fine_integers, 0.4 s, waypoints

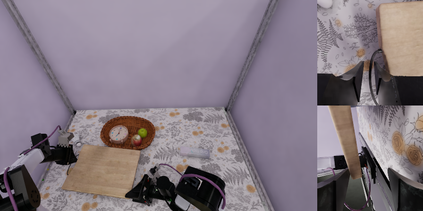R 154 69 59, 24 93 -28, -8 -27 -96, 69. L 339 401 71, 52 -32 -79, -27 -94 21, 19. Camera -75 -62 885, 71 0 -71, -2 -100 -1
15379,6945,5894,-18382,2410,-1731,6860,33919,40058,7069,27158,-2896,8437,1907

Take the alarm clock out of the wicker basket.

15242,1363,8988,-17955,2019,-2268,6834,31189,40631,12001,27263,-3045,7650,2438
